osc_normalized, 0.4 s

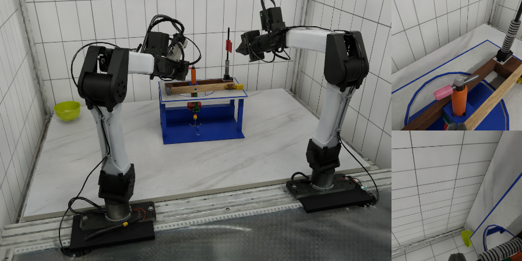R 448 -175 310, 83 38 -40, -37 -15 -92, 0. L 400 35 264, 66 -65 -37, -70 -72 1, 0. Camera -759 259 685, 85 -19 -49, -22 -98 0

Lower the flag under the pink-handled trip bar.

[-0.001, 0.000, -0.002, 0.000, 0.000, 0.000, 1.00, 0.002, -0.002, 0.002, 0.001, -0.001, 0.001, 1.00]
